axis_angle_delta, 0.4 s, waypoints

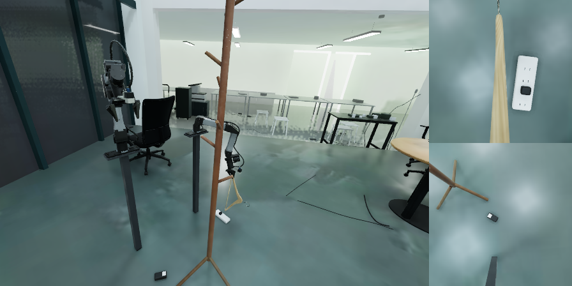R 281 -358 1178, 46 -1 -89, 0 -100 1, 93. L 271 536 459, 33 3 -94, 8 -100 0, 12. Camera 1148 -680 1417, -63 67 -38, 71 70 5

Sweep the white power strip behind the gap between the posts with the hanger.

right position: 0.0 0.0 0.0
left position: 0.2 0.3 -0.2; rotation: 0.70 -0.71 0.04 0.6; gripper: 0.0
